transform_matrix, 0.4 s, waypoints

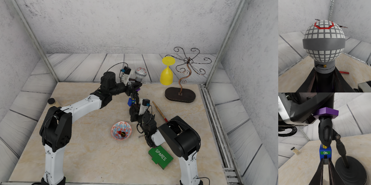R 423 -36 146, 88 47 -2, 42 -81 -41, 13. L 498 -61 260, 50 -85 -17, -84 -52 16, 31. Camera -131 -80 895, 66 2 -75, 2 -100 -1
right matrix: 0.210 0.422 0.882 0.423 -0.349 -0.810 0.471 -0.036 0.913 -0.407 -0.023 0.146; gripper: 0.013
left matrix: 0.224 -0.837 0.498 0.498 -0.058 -0.522 -0.851 -0.061 0.973 0.162 -0.166 0.260; gripper: 0.031

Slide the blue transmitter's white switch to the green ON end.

right matrix: 0.192 0.411 0.891 0.427 -0.364 -0.814 0.454 -0.041 0.911 -0.412 -0.007 0.161; gripper: 0.038
left matrix: 0.224 -0.840 0.495 0.497 -0.052 -0.517 -0.854 -0.062 0.973 0.166 -0.160 0.262; gripper: 0.017
